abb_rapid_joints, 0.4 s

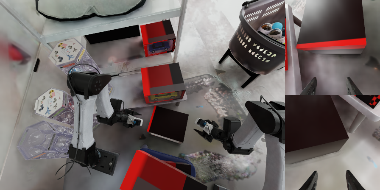R joints 11 152 38 57 -38 -52, 294 -148 116, 30 68 -66, 94 -32 10, 50. L joints 0 146 28 48 41 90, 251 199 131, 27 -66 -70, -93 0 -36, 50. Camera 95 24 916, 36 22 -90, 26 -96 -13
T_ROB_R: MoveAbsJ [10.6,152.5,37.9,56.8,-37.9,-51.9], vmax, fine, tool0;
T_ROB_R: g_MoveTo 49.8;
T_ROB_L: MoveAbsJ [0.2,145.8,28.5,48.3,41.2,89.6], vmax, fine, tool0;
T_ROB_L: g_MoveTo 50.1;

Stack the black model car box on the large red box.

T_ROB_R: MoveAbsJ [16.6,163.5,31.7,78.7,-29.5,-69.4], vmax, fine, tool0;
T_ROB_R: g_MoveTo 50.5;
T_ROB_L: MoveAbsJ [-0.8,155.3,34.4,53.9,40.7,91.9], vmax, fine, tool0;
T_ROB_L: g_MoveTo 49.8;
